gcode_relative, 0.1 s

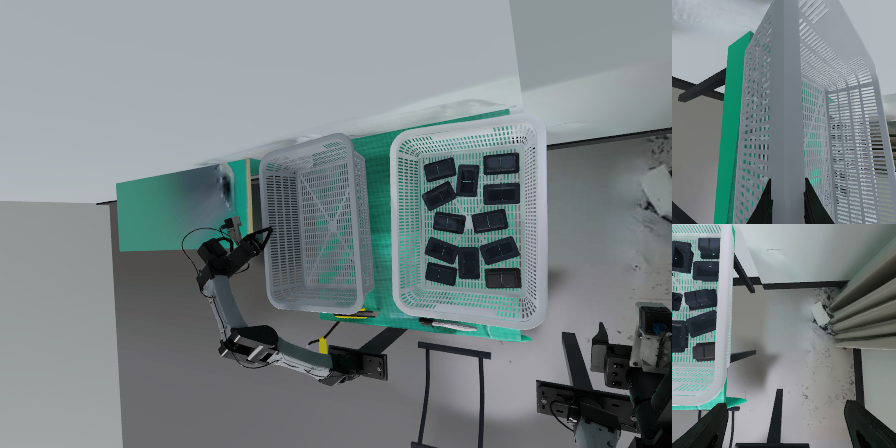R 274 -350 308, 48 2 -87, 2 -100 -1, 85. L 443 519 165, 65 -59 -48, 5 -60 80, 18. Camera 469 -217 1038, -1 49 -87, -3 -87 -49

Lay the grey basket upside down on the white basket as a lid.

T1 G91 G1 X16.1 Y4.6 Z1.2 A3.8 B-2.1 C-1.5 S76.2
T2 G91 G1 X-3.2 Y-8.2 Z26.2 A1.1 B0.2 C0.6 S0.0
